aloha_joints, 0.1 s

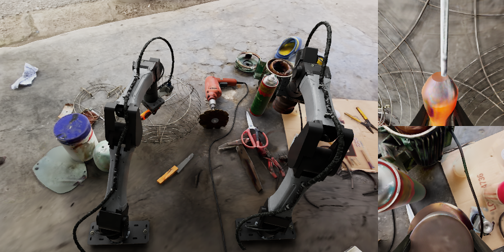R joints -15 104 100 -57 6 9, 434 -382 215, 44 -23 -87, -43 -90 2, 62. L joints -12 141 135 -82 -4 35, 476 162 83, 5 7 -100, -72 -69 -8, 29. Camera -147 36 861, 57 -3 -82, -3 -100 2
[-0.205, 2.466, 2.354, -1.428, -0.075, 0.605, 0.31, -0.257, 1.822, 1.753, -0.986, 0.113, 0.162, 0.66]

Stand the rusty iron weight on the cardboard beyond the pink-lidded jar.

[-0.205, 2.477, 2.343, -1.420, -0.079, 0.607, 0.00, -0.257, 1.822, 1.754, -0.968, 0.112, 0.164, 0.22]
